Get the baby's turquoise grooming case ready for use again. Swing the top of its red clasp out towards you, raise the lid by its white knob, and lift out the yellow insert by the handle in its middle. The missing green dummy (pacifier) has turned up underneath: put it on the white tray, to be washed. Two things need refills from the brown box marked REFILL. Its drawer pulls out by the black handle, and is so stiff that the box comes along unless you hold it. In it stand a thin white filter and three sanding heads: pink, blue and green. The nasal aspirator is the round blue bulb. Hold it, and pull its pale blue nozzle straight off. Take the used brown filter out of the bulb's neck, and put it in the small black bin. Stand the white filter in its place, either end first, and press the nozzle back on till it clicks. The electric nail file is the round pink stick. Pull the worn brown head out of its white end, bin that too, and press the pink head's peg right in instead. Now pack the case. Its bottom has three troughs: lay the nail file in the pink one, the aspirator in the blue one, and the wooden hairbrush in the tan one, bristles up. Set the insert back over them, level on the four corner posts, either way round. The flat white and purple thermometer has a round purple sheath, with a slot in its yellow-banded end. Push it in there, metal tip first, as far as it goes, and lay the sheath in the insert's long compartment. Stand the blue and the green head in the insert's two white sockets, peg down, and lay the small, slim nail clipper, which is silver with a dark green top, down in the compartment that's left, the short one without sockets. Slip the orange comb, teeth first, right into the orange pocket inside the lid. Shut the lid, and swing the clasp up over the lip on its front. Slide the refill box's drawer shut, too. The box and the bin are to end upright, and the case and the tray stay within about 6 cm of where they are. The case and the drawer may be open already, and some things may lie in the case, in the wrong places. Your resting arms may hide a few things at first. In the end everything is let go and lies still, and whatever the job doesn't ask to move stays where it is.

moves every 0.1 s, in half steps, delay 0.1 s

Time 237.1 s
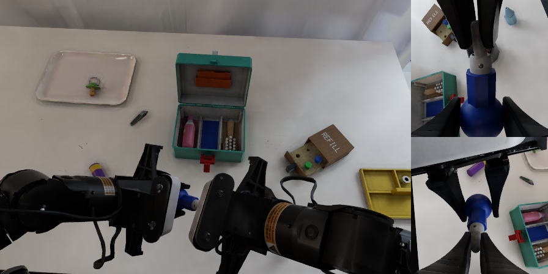C560 R499609282440570538532478592008 L491621289566571524482546413037

R494498499508494524494
R494500502507496522494
R494502502507496522494
R496504501507494522494
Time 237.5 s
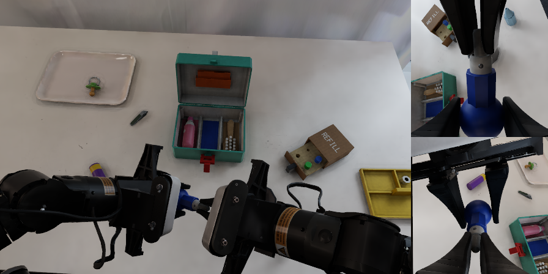C560 R498610283431561539532477592008 L491621289567571524483545413037

R497502500505496516494
R497500500503498510494
R497498500500500507494
R498498501502500506494
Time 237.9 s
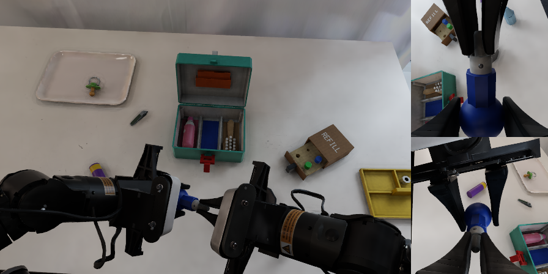C560 R498611283426556539531477592008 L491621289566571524483545413037

hold
hold
hold
hold
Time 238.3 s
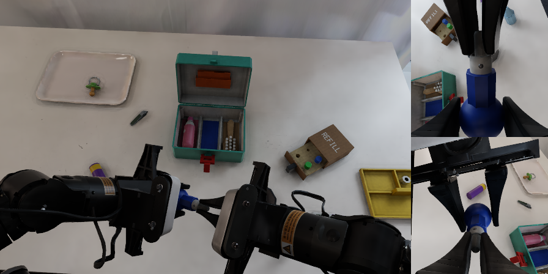C560 R498611283426554539532477592008 L491621289566571524483545413037

hold
hold
R498498501500500503522
R498498501500500503522
R498498501498500501514
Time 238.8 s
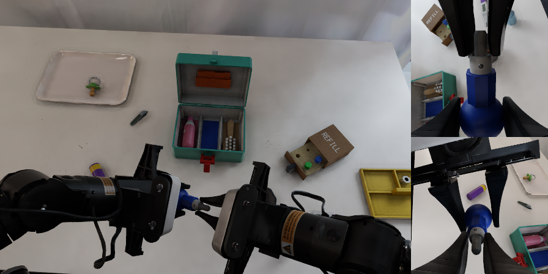C560 R498610283425554539532478592021 L491620289567571524483545413037

R502504499 L497504500
R502504499 L496506501
R502504499 L496506501
R526490488 L497504500
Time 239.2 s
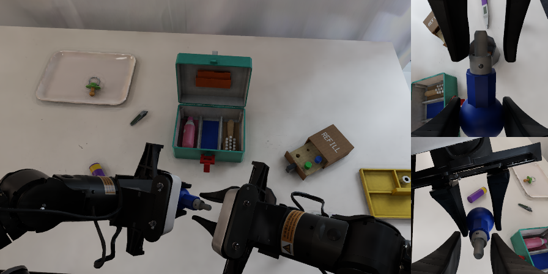C560 R497610283424553538532478592028 L492620289567570524483546413037

R550476477499502496500 L497504500
R554472475 L497504500
R561502482489510488500 L497504500
R566530488479516478500 L497504500
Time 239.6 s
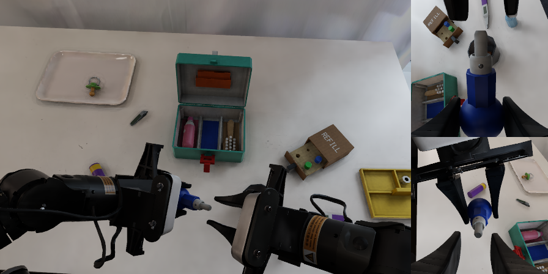C560 R504607280426555539532479592028 L492620289567570524483546413037

R551530492483512480500 L497504500
R550542497482514479500
R552550503479518476500
R560562503474524472500
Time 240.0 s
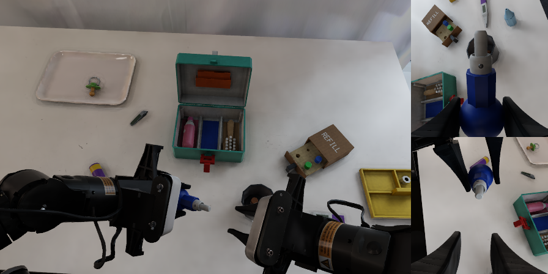C560 R512613278436567537536484592028 L491621289567571523483545413037

R564570502470524467500
R564576502469524466500
R566576501469524466500
R544554499478518477500
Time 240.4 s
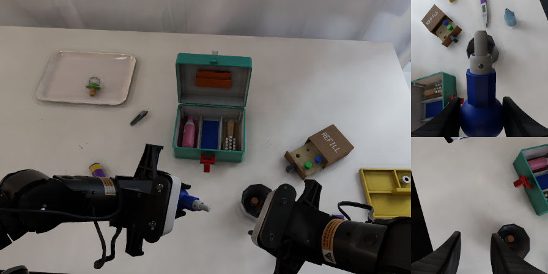C560 R522623279452581533546491588028 L491621289567571523483545413037

R543552498476518478500
R549558498474520475500
R540546497480516480500
R544552495478516477500
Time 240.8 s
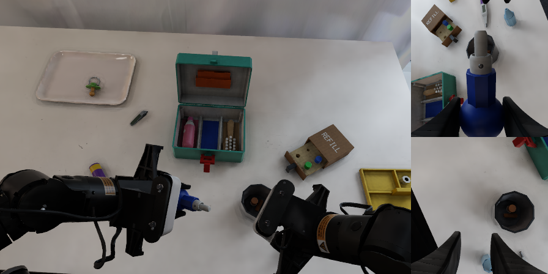C560 R529632279467591526553495584028 L491621289567571523483545413037

R549562496475518474500
R540546497480516480500
R541546494480516480500
R541544494480516480500
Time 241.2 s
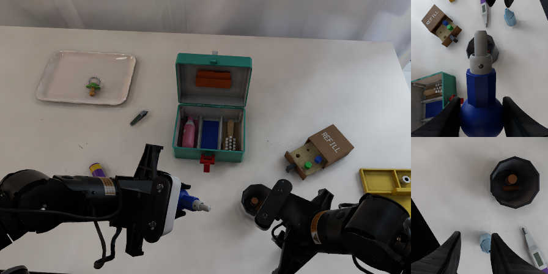C560 R535640280480596518559497580028 L491621289567571523483545413037

R541546494479516478500
R531532494484512485500
R526526495486510488500
R526524495489510488500
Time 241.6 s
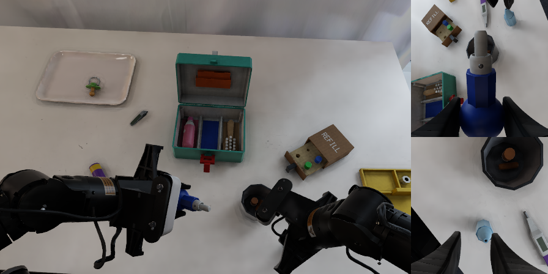C560 R540646280489599511565499576028 L491621289567571523483545413037

R525526494488510487500
R524522492489508488500
R522520493489508488500
R522518493490506490500
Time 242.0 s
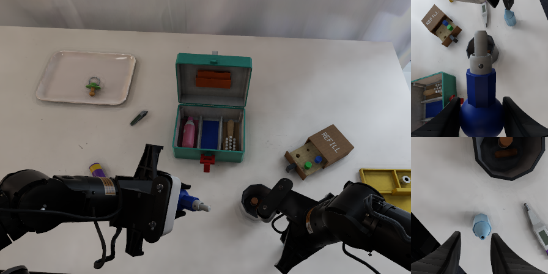C560 R542649280494600506568499574028 L491621289567571523483545413037

R521518494490506490500
R521518494490506490500
R518514494494506492500
R514508495495504494500
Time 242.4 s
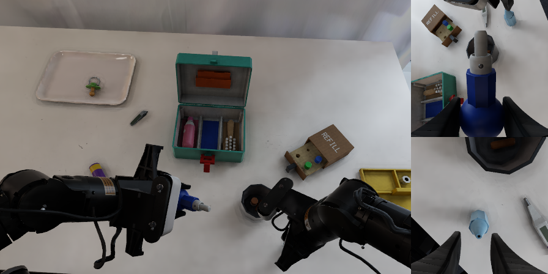C560 R544652280497600503570500572028 L491621289567571523483545413037

R512504496496502495500
R510504497
R510504497
R509502496
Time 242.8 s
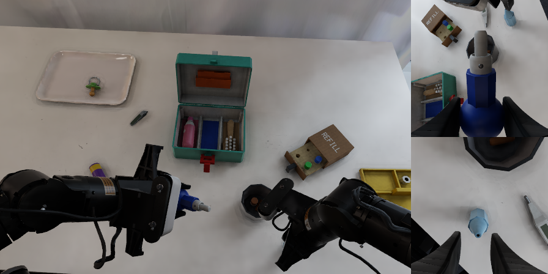C560 R544652279498600502570500571028 L491621289567571523483545413037

R509502496
R508502497
R504502499
hold
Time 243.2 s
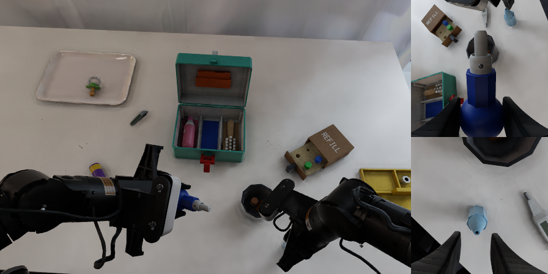C560 R545653279499600501570500571028 L491621289567571523483545413037

hold
hold
R502518499500514500516
R503538498500526500516
R502548499500528500507
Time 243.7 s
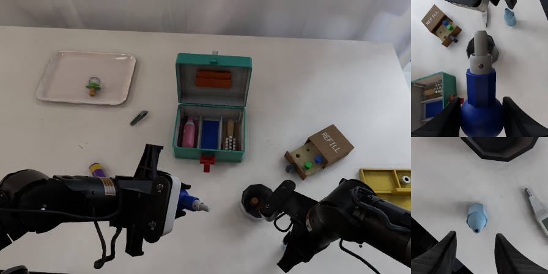C560 R546654278501600499573500568039 L491621289567571523483545413037

R496546505504524502500
R493538508504518502500
R492528506504512502500
R492522506502506503500
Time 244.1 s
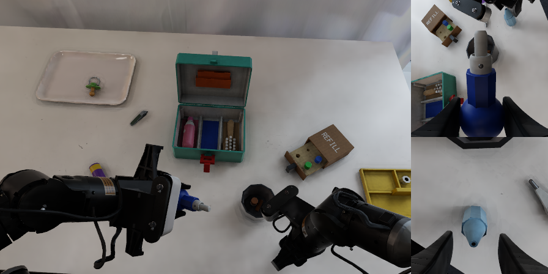C560 R547662278502600499582499558043 L491621289567571523483545413037

R494520505
R494518505
R492518503
R491518504
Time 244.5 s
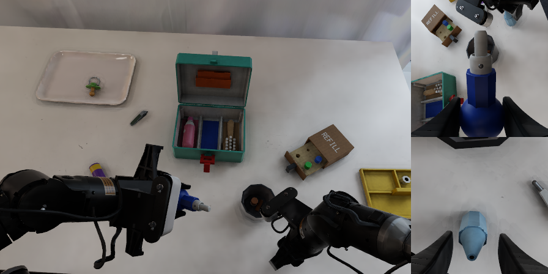C560 R548665278502600499583499556043 L491621289567571523483545413037

R491518504
R491512504
R492506503
R492502503
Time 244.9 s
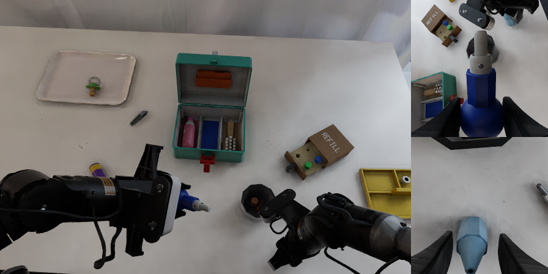C560 R548668278502600499583499556043 L491621289567571523483545413037

R492500503
R492500503
R492500503
R494500502
R496500501
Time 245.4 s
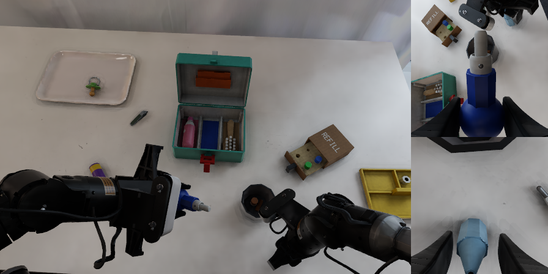C560 R547668278502600499583499556043 L491621289567571523483545413037

hold
hold
hold
R500500500500500500460
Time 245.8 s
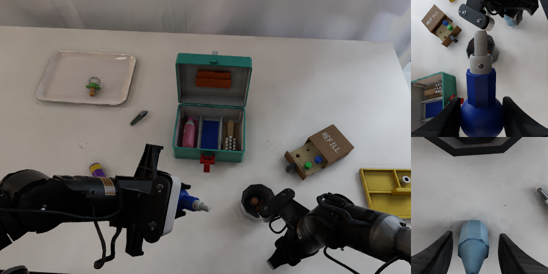C560 R547668278501600500583499556043 L491621289567571523483545413037

R500500500500500500460
R500500500500500500473
R500500500500500500477
R500500500500500500477
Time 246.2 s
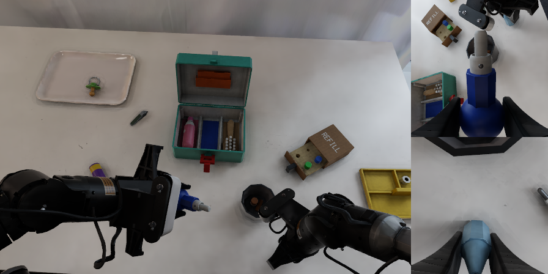C560 R547668278501600500583499556025 L491621289567571523483545413037

R500500500500500500477
R500484500
R500468500
R500446500
R498430501
R497446502
R498468501
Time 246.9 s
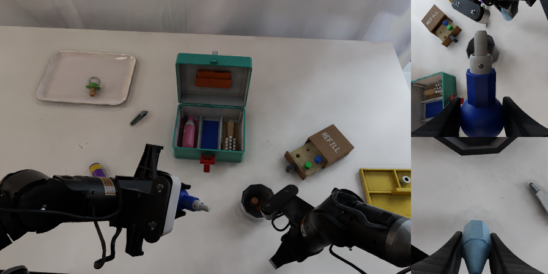C560 R547661278501600500583500556025 L491621289567571523483545413037

R500486503
R498490504
R496490508
R496490508
R496492505
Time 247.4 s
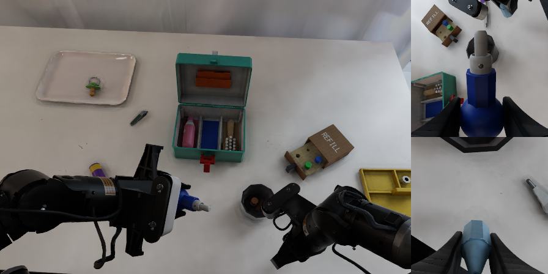C560 R547659278501600499583500556025 L491621289567571523483545413037

R500494503
hold
hold
hold
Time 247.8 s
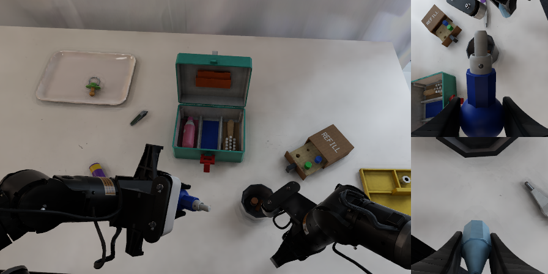C560 R546658278500600500583500556025 L491621289567571523483545413037

hold
R483474500511494512490
R463446500521486522490
R450428497526482528490
R446424495526480531490
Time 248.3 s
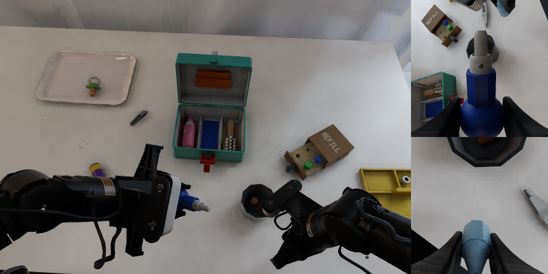C560 R543652279493599508580501560025 L491621289567571523483545413037

R446422495527482532490
R444422495527482532490
R442420496528480534490
R442418499528480534490
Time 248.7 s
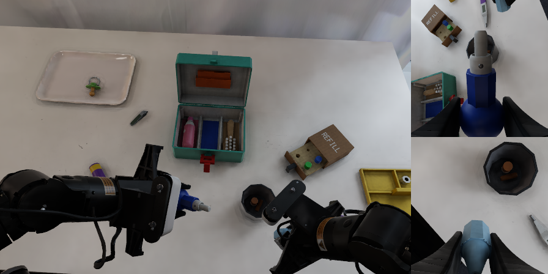C560 R535639278475595521572504569025 L491621289567571523483545413037

R440416500529480536490
R438416501529480536490
R438414501531480534490
R440412503532480536490
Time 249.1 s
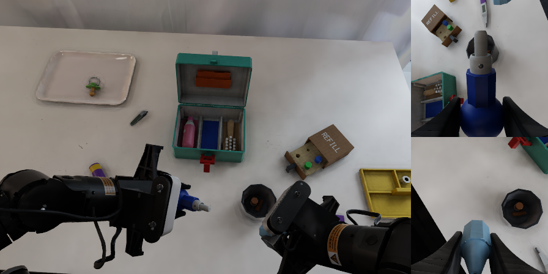C560 R526626277456584530563506577025 L491621289567571523483545413037

R441410502532482536490
R441410502532482536490
R435414504532482536490
R432416506532480536490
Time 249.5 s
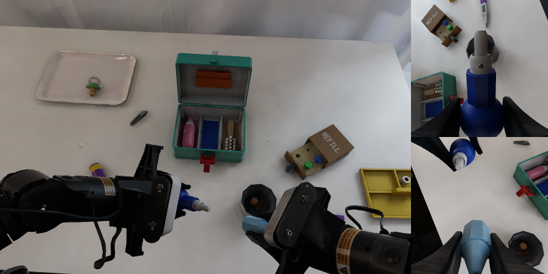C560 R517613277438569537554503584025 L491621289567571523483545413037

R443446508523486528490
R457472510515492516490
R469492508506496508490
R474504509
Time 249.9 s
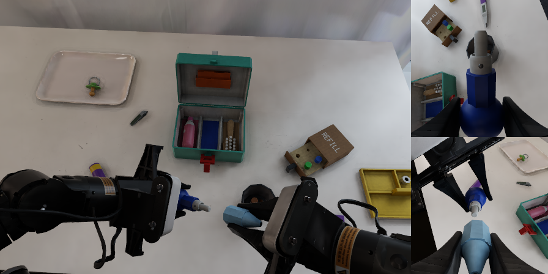C560 R510604277427555540548500588025 L491621289567571523483545413037

R476508508
R476506508
R477506510
R480504507
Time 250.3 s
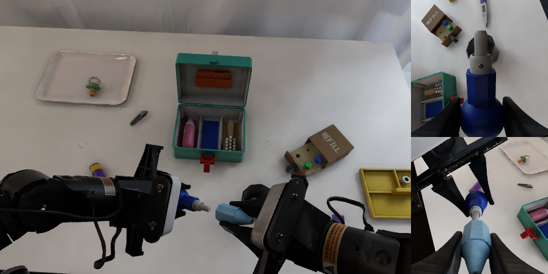C560 R507606279427555540548500588025 L491621289567571523483545413037

R486502505
R490500503
R491500502
R491500502
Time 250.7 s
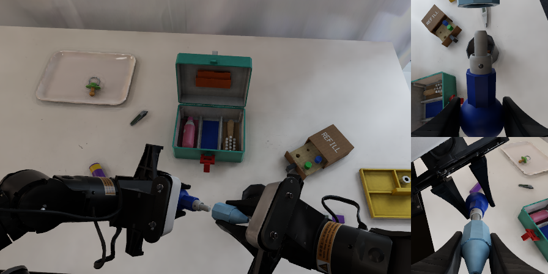C560 R506606279427555540548500588025 L491621289567571523483545413037

R491500502
R494500502
hold
hold
